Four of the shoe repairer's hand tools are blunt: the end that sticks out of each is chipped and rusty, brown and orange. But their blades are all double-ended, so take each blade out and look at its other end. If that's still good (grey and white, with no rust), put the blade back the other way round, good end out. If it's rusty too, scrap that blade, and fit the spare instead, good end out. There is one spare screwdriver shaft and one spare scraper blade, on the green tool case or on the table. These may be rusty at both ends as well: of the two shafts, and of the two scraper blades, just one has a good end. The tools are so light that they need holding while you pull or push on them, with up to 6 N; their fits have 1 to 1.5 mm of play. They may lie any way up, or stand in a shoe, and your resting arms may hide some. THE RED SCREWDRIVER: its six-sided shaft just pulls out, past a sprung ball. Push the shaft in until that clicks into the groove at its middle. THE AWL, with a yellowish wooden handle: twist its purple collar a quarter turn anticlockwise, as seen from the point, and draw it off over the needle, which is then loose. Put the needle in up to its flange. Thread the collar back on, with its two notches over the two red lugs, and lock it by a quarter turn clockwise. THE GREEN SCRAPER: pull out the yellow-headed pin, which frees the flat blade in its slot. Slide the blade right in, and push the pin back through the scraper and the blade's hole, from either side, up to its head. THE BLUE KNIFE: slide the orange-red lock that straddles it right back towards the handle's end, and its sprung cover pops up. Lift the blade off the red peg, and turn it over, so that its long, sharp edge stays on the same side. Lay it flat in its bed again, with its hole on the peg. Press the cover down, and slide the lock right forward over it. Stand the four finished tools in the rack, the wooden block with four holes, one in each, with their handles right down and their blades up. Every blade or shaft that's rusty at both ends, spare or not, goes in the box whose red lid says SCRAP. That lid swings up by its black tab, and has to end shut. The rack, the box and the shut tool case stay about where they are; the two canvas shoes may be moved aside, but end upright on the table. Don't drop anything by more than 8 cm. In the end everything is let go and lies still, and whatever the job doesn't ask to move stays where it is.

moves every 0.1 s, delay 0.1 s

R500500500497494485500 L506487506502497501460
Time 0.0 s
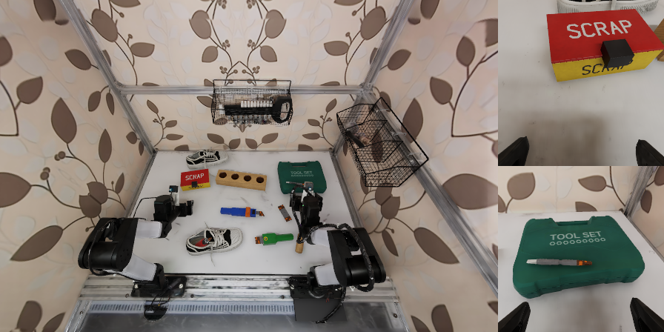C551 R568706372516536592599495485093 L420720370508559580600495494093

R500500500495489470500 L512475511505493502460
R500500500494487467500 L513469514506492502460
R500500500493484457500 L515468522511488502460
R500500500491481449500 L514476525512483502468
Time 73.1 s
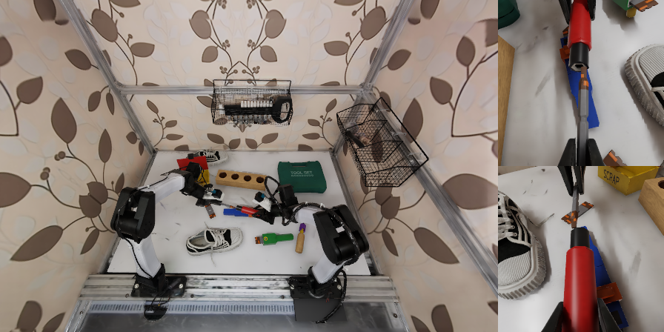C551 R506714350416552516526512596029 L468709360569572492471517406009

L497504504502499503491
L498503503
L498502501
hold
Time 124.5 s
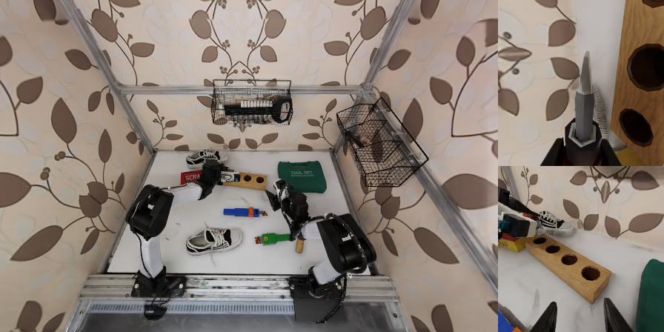C551 R526697373448520583585500553043 L467702408522546586490589455030

L502457504519507468490
L507461503505499452490
L512468502492494438490
L510478500484491431490
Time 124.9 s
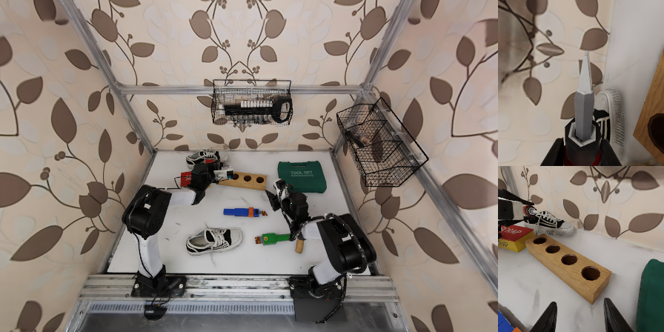C551 R526697373448520583585500553043 L464695410532527591516593467030

L508484499479490428490
L506488499477489426490
L506489499475489425490
L506490498475489425490
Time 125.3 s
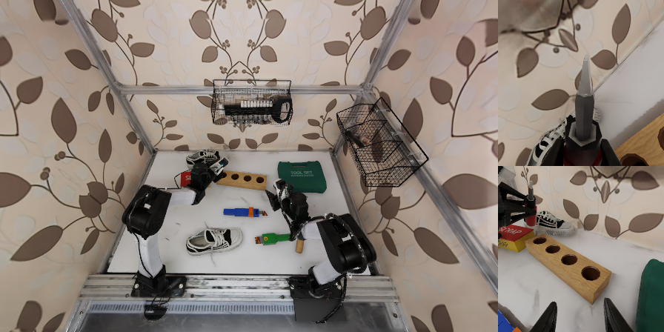C551 R526697373448520583585500553043 L465693410535523591573555459030

L505497498482493445490
L505501499490496465490
L505504499497500481490
L505505499500501490490
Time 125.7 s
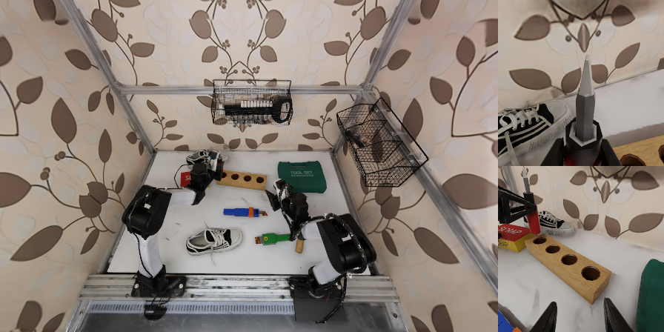C551 R526697373448520583585500553043 L466692410535522591592508463030

L505509499501502494490
L505514499501502497490
L505518499500503498490
L504522499
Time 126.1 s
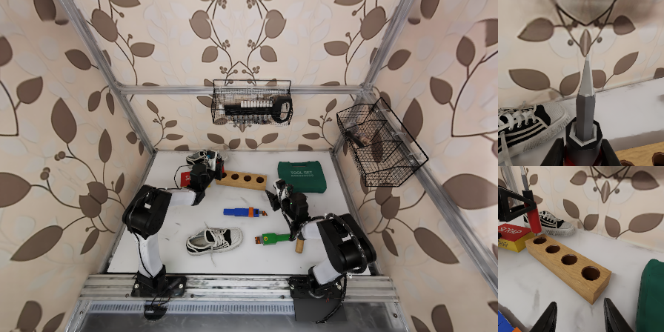C551 R526697373448520583585500553043 L466691410535519592593500464030

L505520499
L505516498
L505512498
L504511499
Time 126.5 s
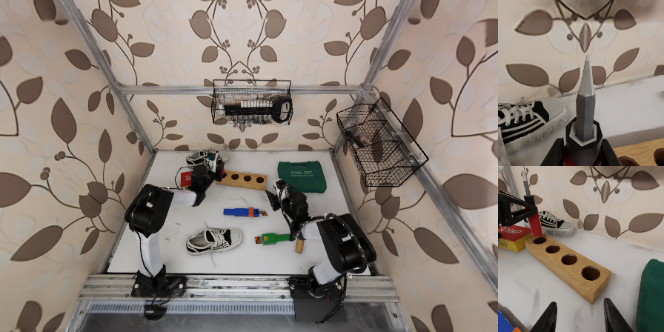C551 R526697373448520583585500553043 L466694410536519591593500464030

L504511499
L505511499
L504511498
L503507499
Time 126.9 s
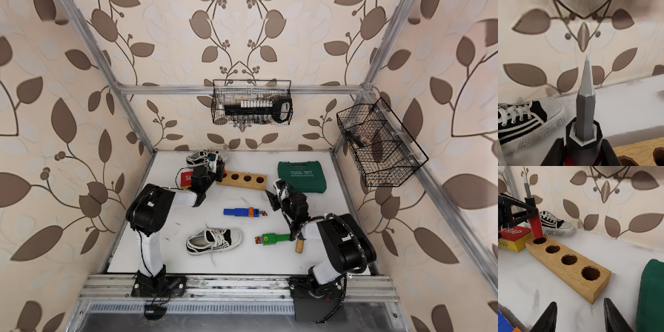C551 R526697373448520583585500553043 L466695410537519591593499463030

hold
L501497501
L500497501
hold
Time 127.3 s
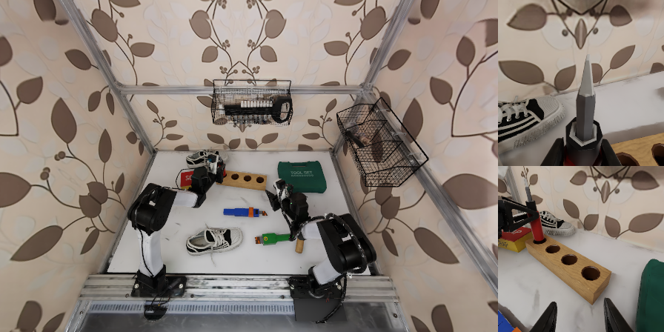C551 R526697373448520583585500553043 L467697410538519590592499461030

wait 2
L500503500
L500507500
L500510501
L499513501
L499519500
